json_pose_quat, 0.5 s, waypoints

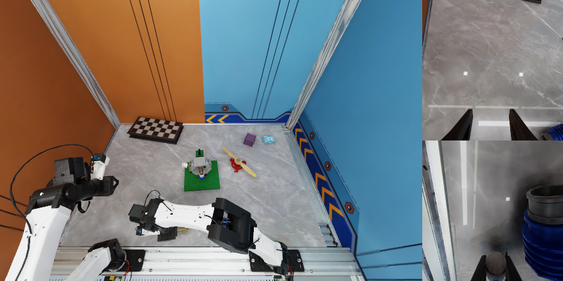R 100 107 27, 2 -2 -100, 99 14 2, 21. L 236 340 189, 56 -1 -83, 0 -100 1, 43. Camera -54 -64 796, 64 1 -77, 0 -100 -1
{"right": {"position": [0.100, 0.107, 0.027], "rotation": [0.015, 0.657, 0.754, 0.000], "gripper": 0.021}, "left": {"position": [0.236, 0.340, 0.189], "rotation": [0.004, 0.957, 0.001, 0.291], "gripper": 0.043}}

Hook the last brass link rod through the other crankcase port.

{"right": {"position": [0.141, 0.076, 0.090], "rotation": [-0.020, 0.765, 0.630, 0.132], "gripper": 0.000}, "left": {"gripper": 0.044}}
